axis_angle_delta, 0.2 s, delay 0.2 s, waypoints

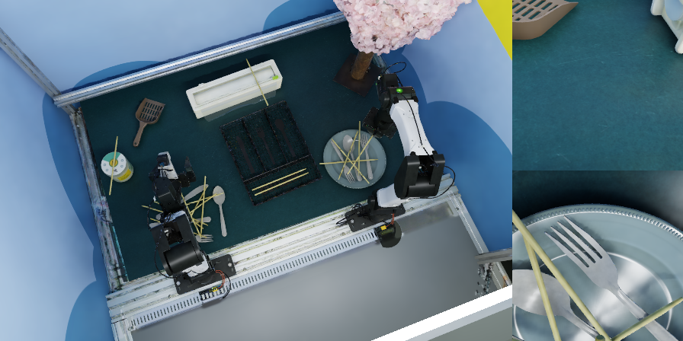R 235 -371 130, -1 2 -100, -81 -59 0, 4. L 380 291 72, 90 -20 -39, -18 -98 9, 93. Camera -124 168 1364, 28 -10 -95, -33 -94 0

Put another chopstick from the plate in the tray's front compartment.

right position: -0.1 4.3 -0.2; rotation: 0.00 -0.01 1.00 12.0; gripper: 0.0
left position: 0.0 0.0 0.0
